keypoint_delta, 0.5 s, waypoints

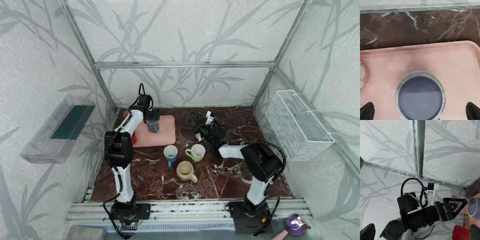R 58 635 551, -66 -20 72, -1 97 26, 95. L -201 748 659, 3 82 57, 100 -1 -3, 95. Camera 889, 0 77 64, 100 0 0

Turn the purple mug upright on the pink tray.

R500500500500495499500504501 L500502500504499500495499501
